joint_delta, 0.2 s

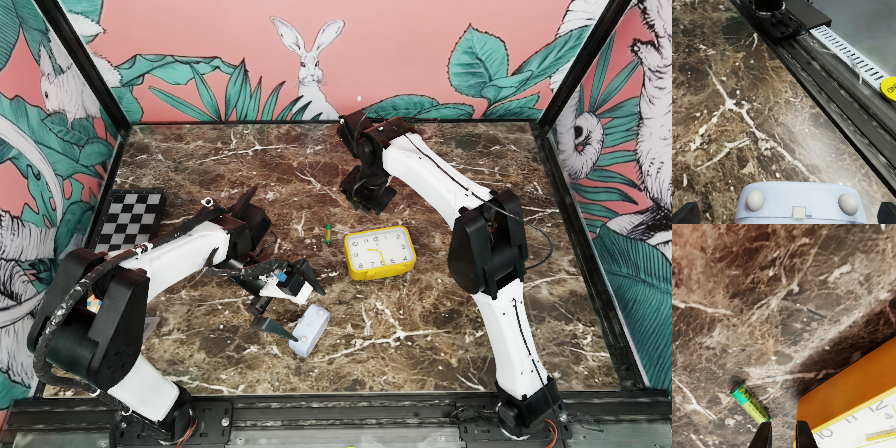R joints 30 134 123 -71 -4 69, 413 -43 83, 8 13 -99, -60 -78 -15, 13. L joints -24 95 55 -57 60 100, 168 70 116, -42 -76 -49, -87 49 -2, 95. Camera -83 20 836, 52 -1 -85, -1 -100 0

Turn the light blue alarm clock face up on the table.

R500500500500500500499 L475463510500402424501
